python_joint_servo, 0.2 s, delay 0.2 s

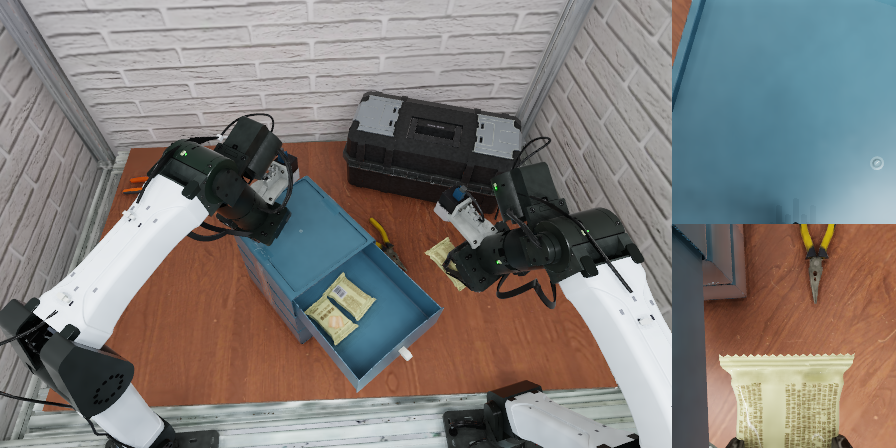R joints 12 62 74 -75 -13 -18, 221 -222 243, 38 29 -88, 54 -84 -4, 36. L joints -35 100 108 -78 0 0, 311 86 240, 28 -21 -94, -58 -82 1, 0. Camera -91 -3 824, 57 -4 -82, -7 -100 0
right.servo_j([0.216, 1.079, 1.292, -1.309, -0.220, -0.310])
right.gripper.move(0.036)
left.servo_j([-0.618, 1.741, 1.883, -1.364, 0.007, -0.001])
left.gripper.move(0.000)

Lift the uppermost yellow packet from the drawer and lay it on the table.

right.servo_j([0.121, 1.024, 0.983, -1.101, -0.275, -0.434])
right.gripper.move(0.031)
left.servo_j([-0.618, 1.773, 1.875, -1.380, 0.004, -0.001])
